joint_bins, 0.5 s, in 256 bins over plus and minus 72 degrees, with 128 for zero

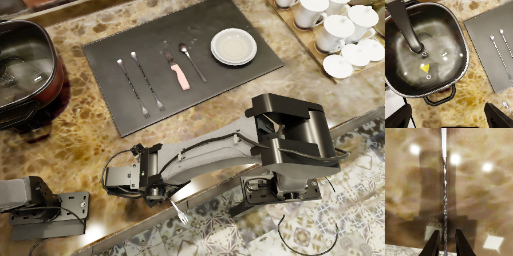R joints 87 104 64 -46 7 55, 29 12 27, 12 5 -99, 53 -85 2, 22. L joints 12 77 100 -85 6 12, 277 355 315, 46 1 -89, -2 -100 -2, 92. Camera -107 -54 713, 40 -4 -91, -9 -100 0

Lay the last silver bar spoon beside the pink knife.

128 129 127 130 128 128 60 128 128 128 128 128 128 255
